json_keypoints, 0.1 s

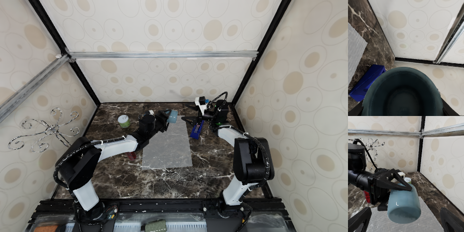R 415 -130 269, 26 97 0, 97 -26 0, 95. L 433 -37 209, 79 -58 -19, 14 -13 98, 74. Camera -58 -57 797, 64 -1 -77, -1 -100 1
{"right": {"points": [384.0, -246.1, 269.0, 359.3, -115.4, 268.7, 470.4, -144.9, 268.5]}, "left": {"points": [338.0, 33.4, 231.1, 439.3, -42.6, 254.6, 426.2, -30.7, 162.5]}}

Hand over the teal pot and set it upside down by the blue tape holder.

{"right": {"points": [387.6, -243.1, 269.9, 360.3, -112.8, 269.6, 472.0, -140.2, 268.4]}, "left": {"points": [337.3, 26.5, 264.8, 432.8, -48.1, 302.8, 430.6, -46.9, 219.5]}}
